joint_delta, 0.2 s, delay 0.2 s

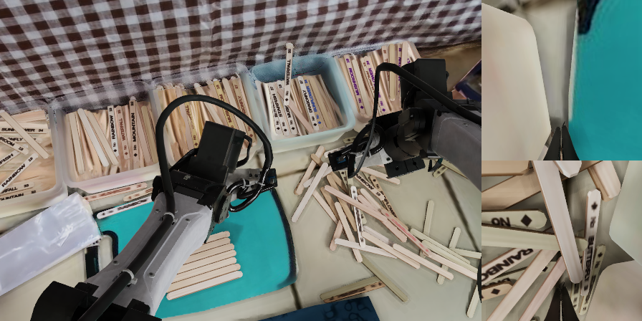R joints -13 124 84 -33 -5 -107, 457 -320 15, 32 3 -95, 94 8 32, 0. L joints -31 129 90 -25 -13 65, 467 -6 20, 49 -2 -87, -87 5 -49, 0. Camera 147 6 758, 42 -10 -90, -22 -97 1

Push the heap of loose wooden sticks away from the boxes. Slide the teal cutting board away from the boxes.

R502501500502501498500 L505510499505503504500
